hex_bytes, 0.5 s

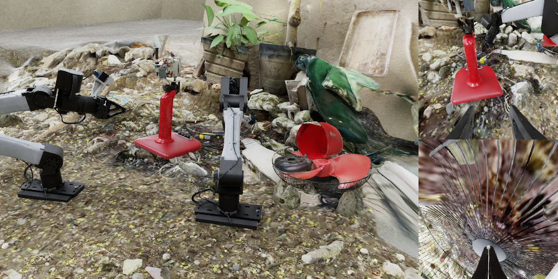R 77 586 1429, -19 89 40, 2 42 -91, 3. L -310 371 1097, 77 31 56, 60 -2 -80, 46. Camera 622, 0 41 91, 100 0 0

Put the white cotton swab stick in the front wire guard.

81A7FD7F580180D81DFE3800800800800800800832
